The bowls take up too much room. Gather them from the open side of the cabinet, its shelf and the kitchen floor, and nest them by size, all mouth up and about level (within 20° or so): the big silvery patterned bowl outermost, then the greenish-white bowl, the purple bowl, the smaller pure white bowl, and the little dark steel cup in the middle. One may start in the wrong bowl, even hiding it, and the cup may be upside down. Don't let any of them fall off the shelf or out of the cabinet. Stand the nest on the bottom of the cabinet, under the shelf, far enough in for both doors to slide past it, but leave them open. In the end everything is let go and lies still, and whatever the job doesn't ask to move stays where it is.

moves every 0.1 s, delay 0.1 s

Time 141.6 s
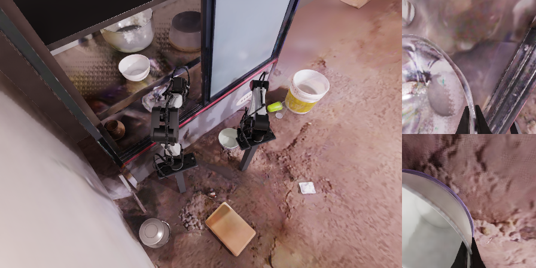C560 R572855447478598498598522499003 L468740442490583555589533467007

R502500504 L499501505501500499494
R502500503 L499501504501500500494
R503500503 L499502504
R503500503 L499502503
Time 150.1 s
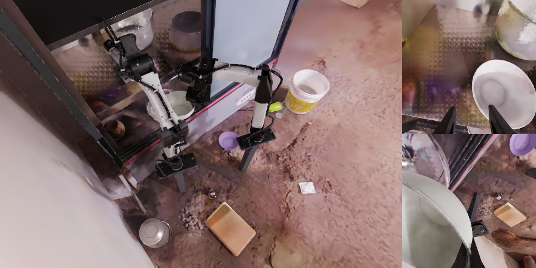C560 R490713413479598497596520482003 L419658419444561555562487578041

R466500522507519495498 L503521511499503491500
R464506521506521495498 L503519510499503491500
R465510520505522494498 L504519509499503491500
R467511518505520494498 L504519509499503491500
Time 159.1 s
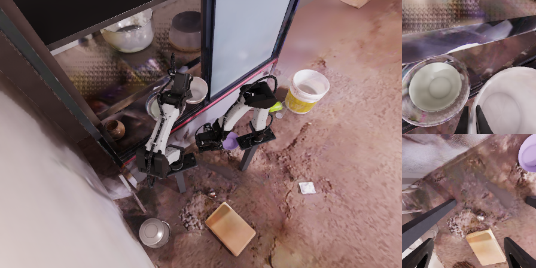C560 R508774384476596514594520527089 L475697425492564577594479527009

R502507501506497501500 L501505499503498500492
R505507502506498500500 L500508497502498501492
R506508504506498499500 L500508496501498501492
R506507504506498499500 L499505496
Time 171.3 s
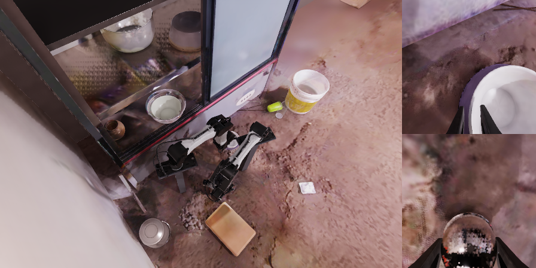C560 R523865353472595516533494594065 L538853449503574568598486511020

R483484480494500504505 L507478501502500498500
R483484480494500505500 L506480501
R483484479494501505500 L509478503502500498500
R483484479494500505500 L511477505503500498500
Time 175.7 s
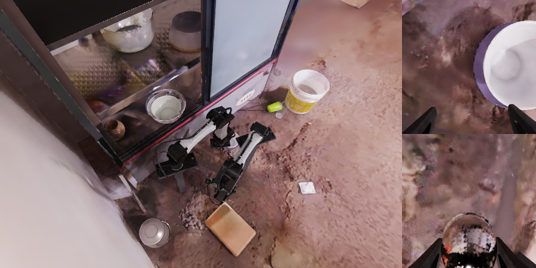C560 R528852360474588539522466592065 L534846433503594535599493510089

R510445522529487494500 L509463473470507493500
R511443523530488494500 L511460474470507492500
R510441522530488494500 L516455478471506490500
R509440521530489495500 L517452478471506489500
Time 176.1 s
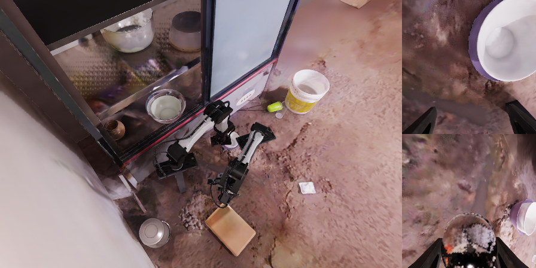C560 R532841365472579555510445583065 L535839427508599510599492509089

R509438521530489495500 L517450478470506488500
R510437521531489495500 L516448477470506487500
R510435521531489495500 L514447475470506487500
R510435520531489494500 L512446472469505487500
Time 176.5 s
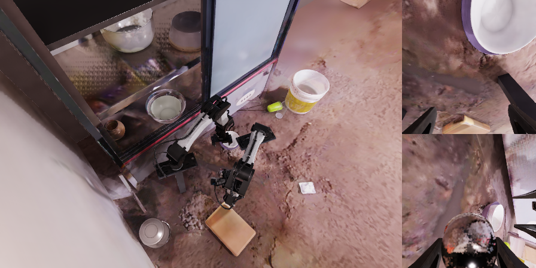C560 R536830370469565569497427568065 L537830420513598484599488509089

R509434519531489494500 L512445472469505487500
R509435519531489494500 L509448469468504488500
R509436519531490494500 L506451467467503489500
R510439520531490494500 L504455464467502490500
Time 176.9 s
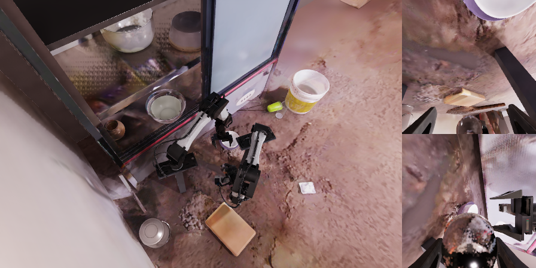C560 R539819375463549579486413548065 L537822413518589459598484509089

R510441521531491494500 L501460461467501491500
R511442522532492493500 L500460460466501492500
R511443523534492493500 L499460459465500492500
R511449522532492494500 L500457462466500492500
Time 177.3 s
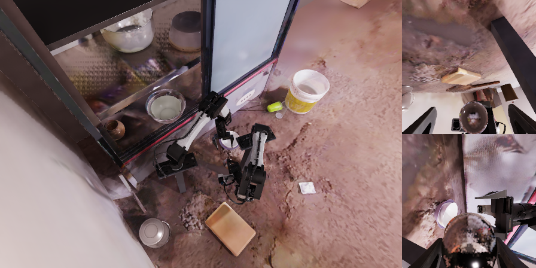C560 R542809379457534584478406527065 L539814407522577439598480510089

R510455520529493495500 L501455467469498492500
R509460518525494496500 L502457473472497492500
R506465513521497498500 L502464479477496494500
R504473508516498499500 L503468485480496495500
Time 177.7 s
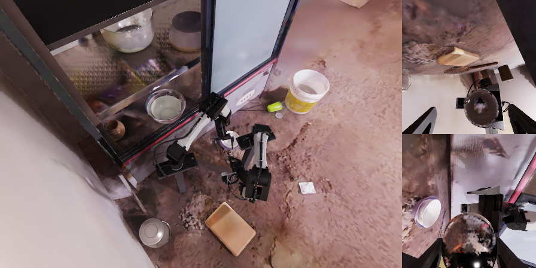C560 R545804383451522584473404510065 L539807399523561425597478511089

R502480505513500499500 L503470488483496495500
R501484501511500499500 L504471491484496495500
R501486499510500500500 L504471492485496496500
R501486499510500500500 L504473493486495496500
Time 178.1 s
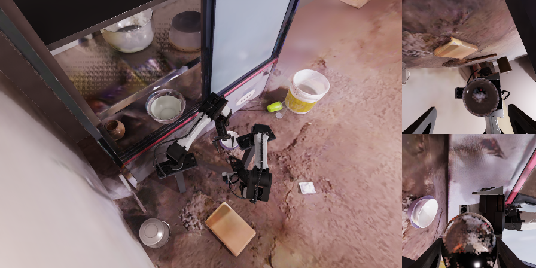C560 R545804383450520584473404507065 L539803398524555420596476512089

R501485500510499500500 L504473493486495496500
R501483500511499499500 L503475493486495497500
R501482501511500499500 L504478495487495497500
R501482502511500499500 L503482495488494498500
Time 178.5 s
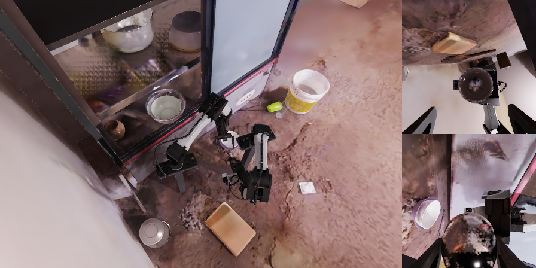C560 R545806382450521584473404508065 L539800397524551417596474512089

R501480503511500499500 L503483495489494498500
R502479504512500499500 L503483495490494499500
R502479504512500499500 L503483496490494499500
R501479504512500499500 L503483496490494499500
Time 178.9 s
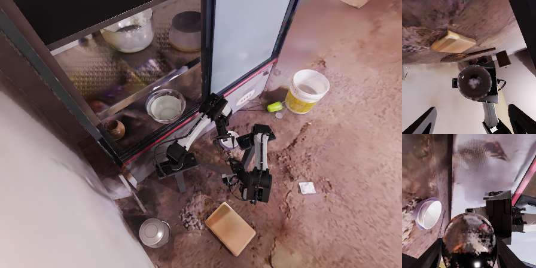C560 R545807382450521584473404508065 L540800397524550417596473512089

R501478504511500499500 L503483496490494499500
R501478503511500499500 L502485496491495499500
R501479503511500499500 L502488497493496500500
R501481502509500500500 L501491497495498500500
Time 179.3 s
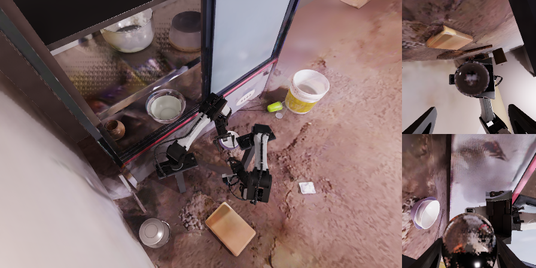C560 R545806382450519584473404506065 L540798397528545415595473517089

R501484502508500500500 L501495498497499500500
R501488502506500500500 L500498498
R501492501504500499500
R500496501
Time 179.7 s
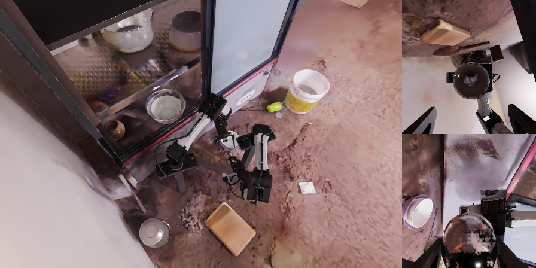C560 R545802382449514585473404500065 L540796396530542414594473519089

hold
hold
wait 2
L506510489501499500500
L511516481502499500500
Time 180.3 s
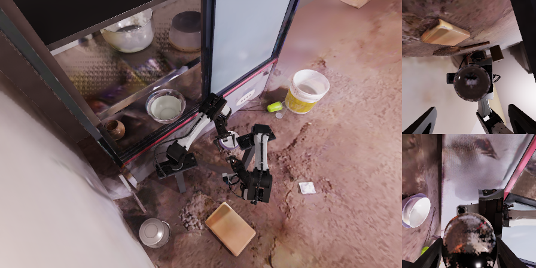C560 R545802383449513585473404498065 L540796396530542414594473520089

L515521477503498500500
L520520479505498499500
L520516486505498498500
L516510491504498497500
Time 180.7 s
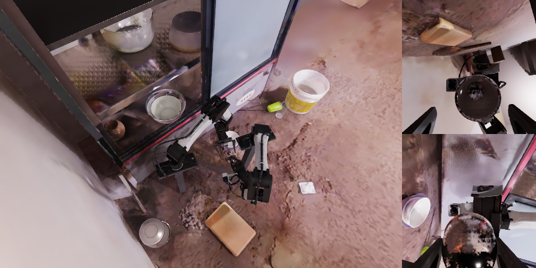C560 R545802383449513585473404498065 L542801388529542414595476520089

L513506494503498497500
L510504492502499498500
L510502491
L510501491
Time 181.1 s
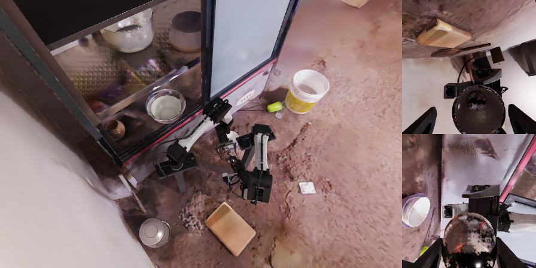C560 R546802383449513585472404498065 L543803385530542414595475520089

L509501491502500498500
L510500495
L509499496502500498500
L509498496
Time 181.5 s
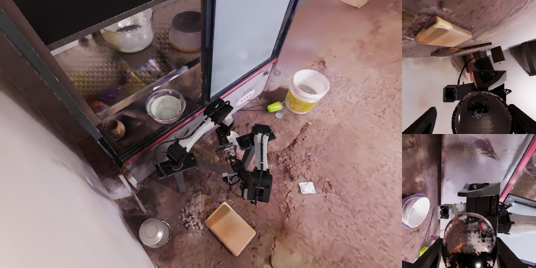C560 R545801383449513585472404498065 L543804382529541414595475520089

L508498497
L509498499
L508497500502500498460
L508497500502501498460
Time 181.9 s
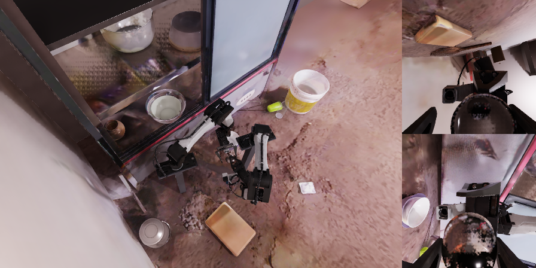C560 R545801382448513584473404497065 L544804381530540414594475521080

R504500501 L505499501503502500460
R505500502499504500500 L503499501504502500460
R505500502499504500500 L503499501504502500460
R504500502500504500500 L503499501503502500460
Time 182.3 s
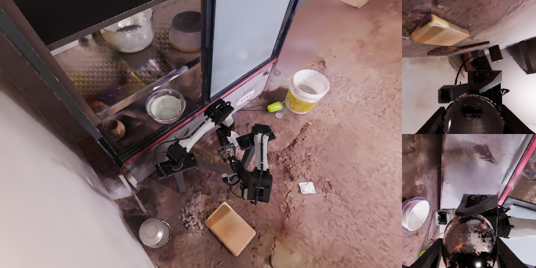C560 R544802382446513583473404497065 L545804381532540414594474523066

R504500502500503500500 L502499501503502500490
R504499501 L502498501503502500490
R503499501 L501498500
R502499500 L500498500
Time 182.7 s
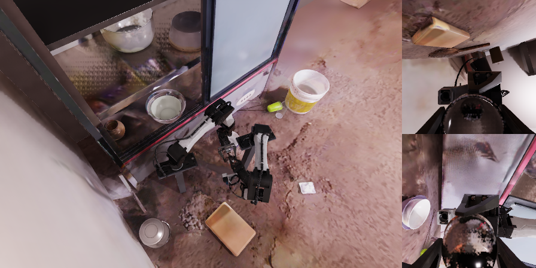C560 R545802382448513584472404498065 L546804382531542415594474521066

L499498499
L498498498
L498499498
L498499498
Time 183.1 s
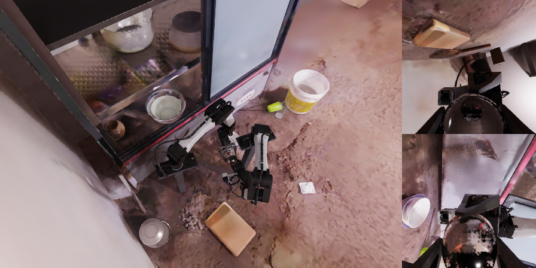C560 R545802383449513585472404498065 L546804382530543415594474520066

L498499499
L498499499
L498499499
L499499499
L498499499
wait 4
R500500501500500501526
R500500501500500501526
R498500500500499500516
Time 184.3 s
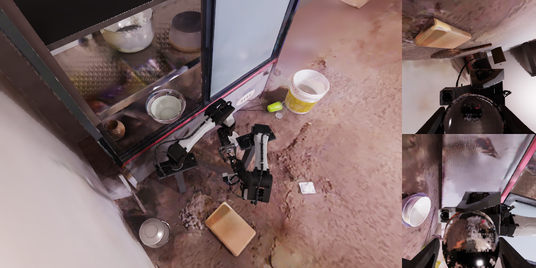C560 R546802383451513586473404499081 L545804381528543414595474519066

R495500498501497500500 L505500504
R494500497501496500500 L506500505
R495500497501496500500 L506500505
R500495495502498499500 L506500505
R505491493503501499500 L506500505
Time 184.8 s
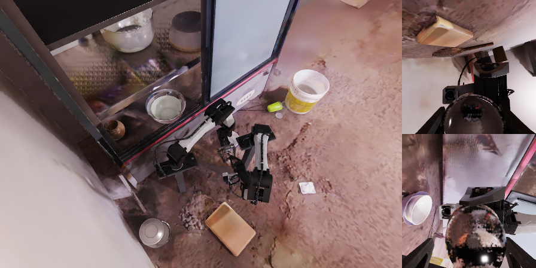C560 R547802383452514587473404500089 L544803380528543414595475518066

R510489488504501499500 L505500504
R515488482505502499500 L504500502
R519488472503501500500 L503500501
R522489466502501500500 L503500501
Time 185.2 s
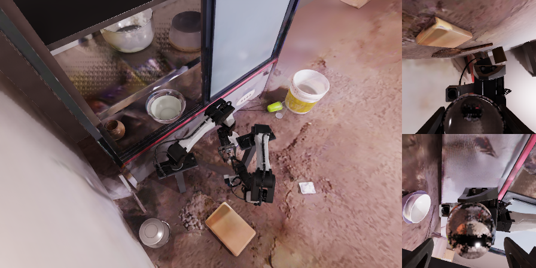C560 R549801378450512586473404498089 L545803381528543414595475518066

R519489472 L502501501
R515492479501501500500 L502501501
R510495485501501500500
R507496490 L500505509508503500490
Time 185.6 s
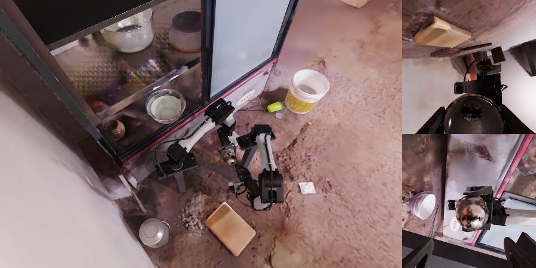C560 R553800368448513584473404498089 L545803381529542414595475520066

R505496496 L499508517516505502490
R504496500 L499510525522506503490
R503497502 L499510530527506504490
R503497502 L499509532529506504490
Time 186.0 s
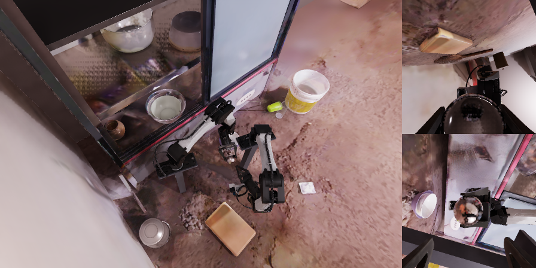C560 R554800366448514584473404499089 L546805385527552419595473515066

R503497503 L498510532530505505490
R502498503 L498510533531505506490
R502499502 L498510535532504506490
L500508536533504505490
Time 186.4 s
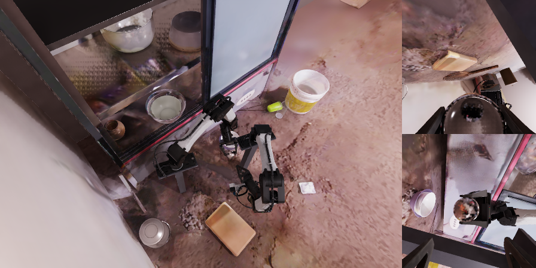C560 R554799367449513585473404498089 L547806393523571434596473505066

L502507536534504505490
L503506537534504504490
L504505538534504504490
L504504539533504503490
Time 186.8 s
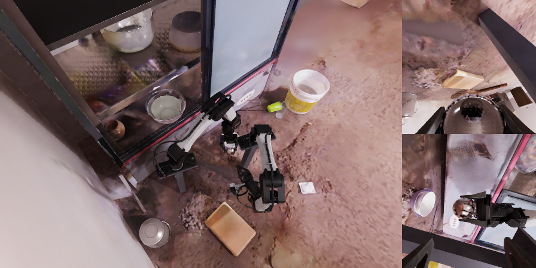C560 R555799367449513585473404498089 L547807401518587454597477495066

L504502541534503503490
L505500542534503502490
L506498543534503502490
L508497546535504501490
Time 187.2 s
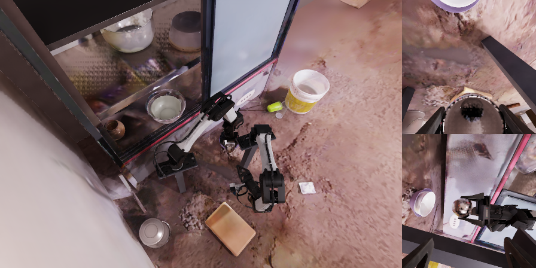C560 R555799367449513585473404498089 L547808408514596476598482487066

L508496548536506501490
L507497549537506501490
L506497551537506502490
L501505551535506503490
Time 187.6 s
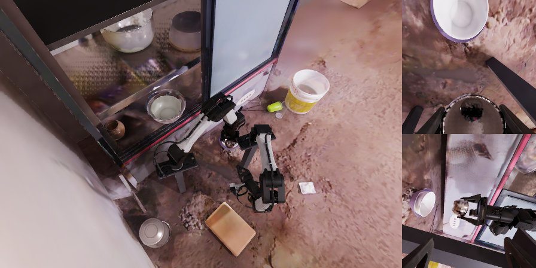C560 R555799367449513585473404498089 L547810416512599499597488480066

L496512551533505505490
L499512555532504503490
L500513557531503503490
L499512548525502503490
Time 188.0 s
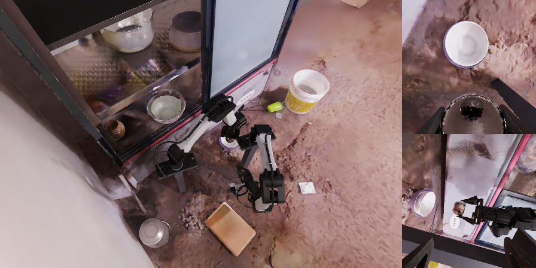C560 R555799367449513585473404498089 L548811427512597522596495474066

L503514546524502502490
L505516546523501501490
L506527543520502501490
L504537539517502502490
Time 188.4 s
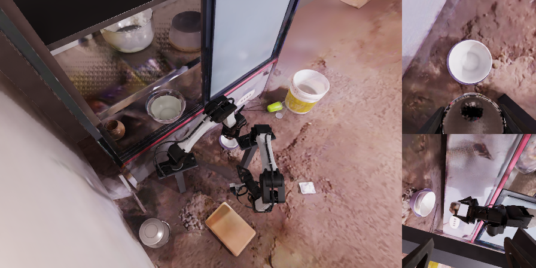C560 R555799367449513585473404498089 L550816435512593535595499470066

L503542537515502502490
L500531531514501502490
L501528528512501501490
L503525526511501501490
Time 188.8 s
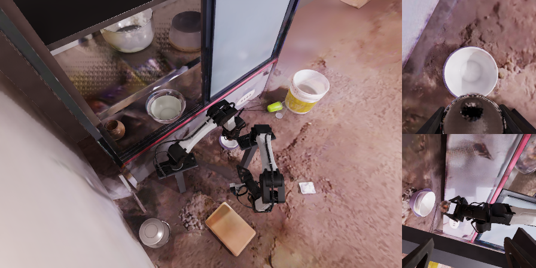C560 R555799367449512585473404498089 L552828440513591538595500467066

L505526526510500500490
L501526522509500501490
L498524518508500501490
L496521516507500501490
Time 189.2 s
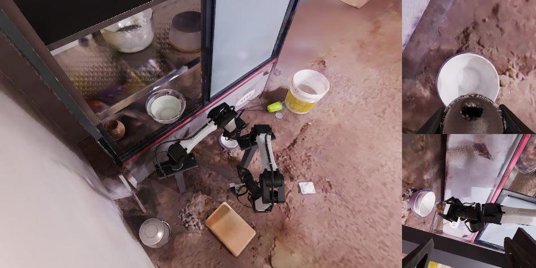C560 R555799367449512585473404498089 L555835444515590540594500466066

L496517515507500501490
L497514515507499501490
L498514514508499501490
L498514513507499501490
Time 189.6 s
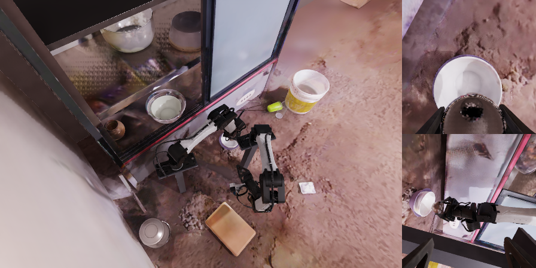C560 R555799367449512585473404498089 L556838446516590541594499466066

L496515512507499501490
L494514510506499502490
L493512509506499502490
L492511508506499502490
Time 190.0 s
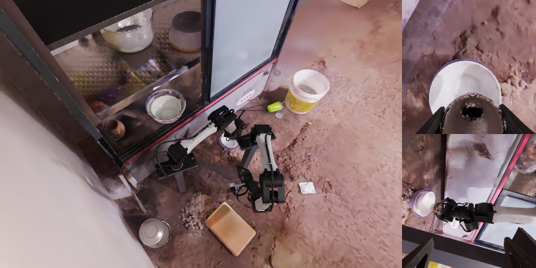C560 R555799367449512585473404498089 L558840447517589542594499466066

L491510508506499502490
L491510508506499502490
L492509508506499502490
L492509508506499502490
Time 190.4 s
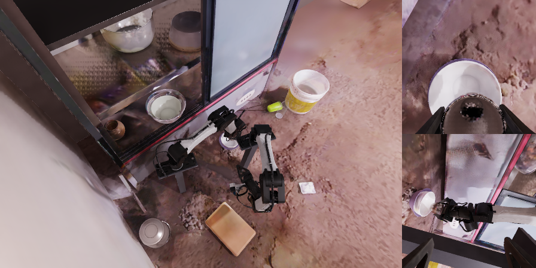C560 R555799367449512585473404498089 L558841447516589542594499466066

L493507508506499502490
L495502509506499501490
L499497510505499500490
L503494509504500499490
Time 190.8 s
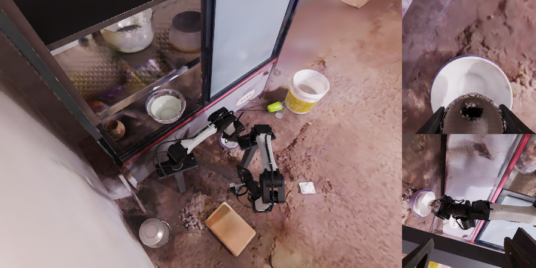C560 R555799367449512585473404498089 L555844447514589544594502466066

L503495505
L502497502
L501498500
hold
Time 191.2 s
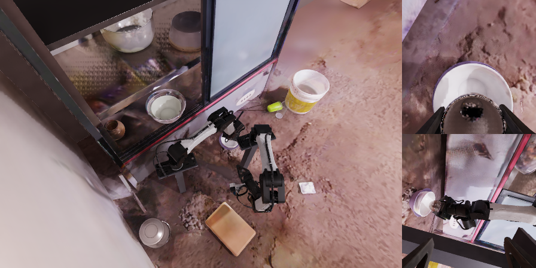C560 R555799367449512585473404498089 L555843449515587547594502466066

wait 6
L501507499
L501514499498500500490
L500529499
L496546496497500502490
L488560490495500504490
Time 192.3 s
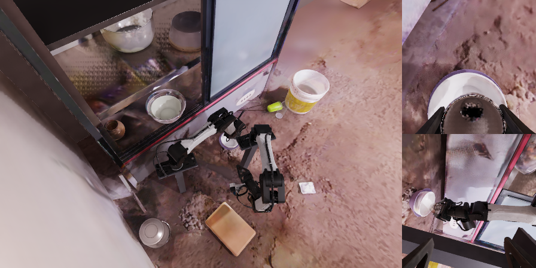C560 R555799367449512585473404498089 L559844453518585550594500466066

L483553485494500505490
L484540486494500504490
L491527491496500502490
L499517497
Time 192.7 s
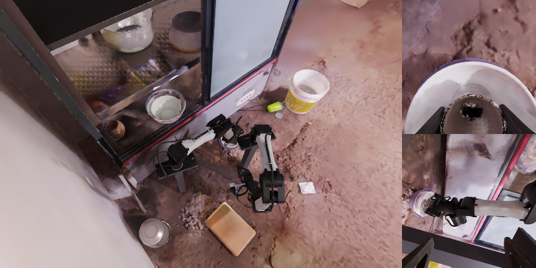C560 R555799367449512585473404498089 L556858451515587548594502467066

L499515496
L494515492497501501490
L492516490496501502490
L491515489496501502514
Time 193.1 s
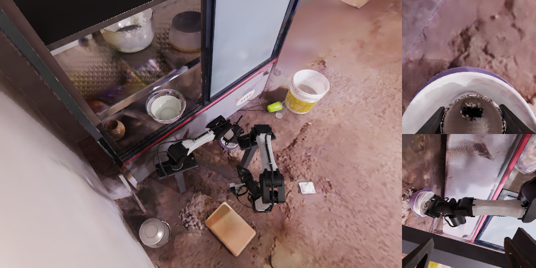C560 R555799367449512585473404498089 L558858453517585549594501467066

L491514489496501502512
L492514490496501502510
L492513490496501502500
L492513490496501502500
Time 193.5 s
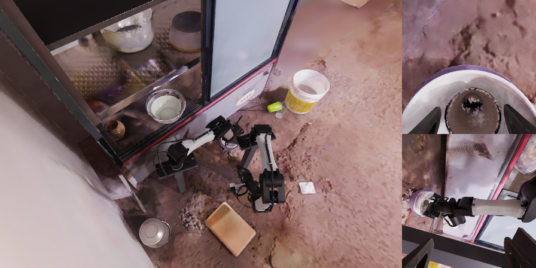C560 R555799367449512585473404498089 L558859452516586549594501467078

L494510491497501502500
L509487501502500497500
L524464511506499492500
L522459508507498492500
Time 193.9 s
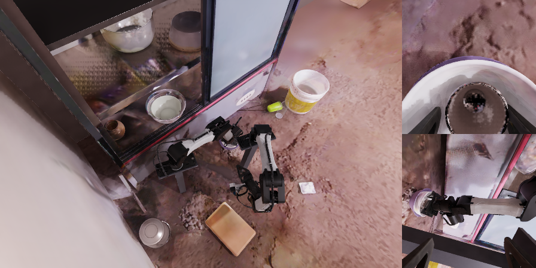C560 R555799367449512585473404498089 L556861451515587547594502466078

L522455507507497492500
L523438503507495489500
L524423498508493486500
L528429503509494486500
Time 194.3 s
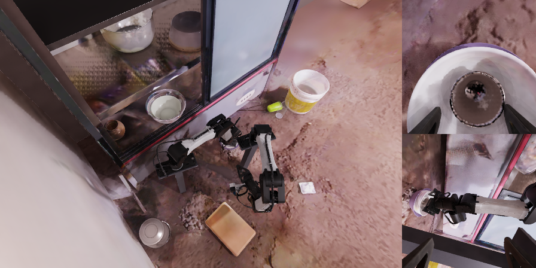C560 R555799367449512585473404498089 L551857445514588545595502468078

L534434507508492482500
L531443504505490479500
L513452493500485480460
L508457490497482478460
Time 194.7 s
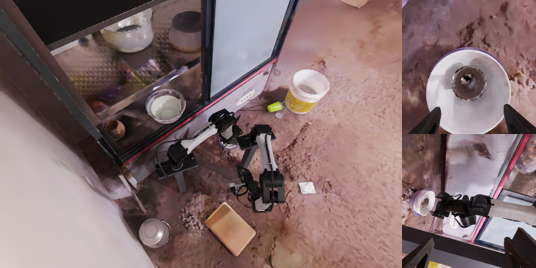C560 R555799367449512585473404498089 L552845442518586547597494475068

L510462496497479476463
L512465502498478475483
L515467507498477474491
L514468506498477474500
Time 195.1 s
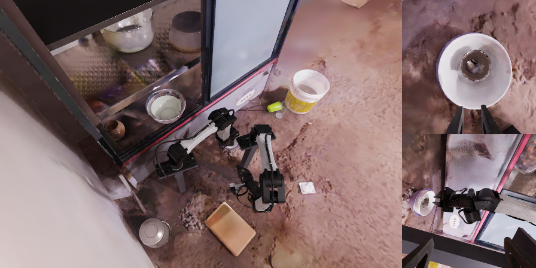C560 R555799367449512585473404498089 L547843435520588544598481494022

L514469506497476474500
L512470507497476474500
L510473507497475474500
L508475506496475475500
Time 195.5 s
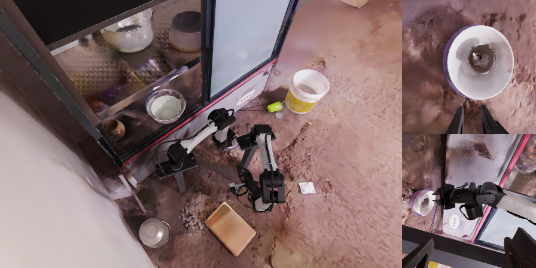C560 R555799367449512585473404498089 L544843431524588542593467516022

L505480503495475476500
L501486499495475477500
L498489497494475478500
L495494494493475479500
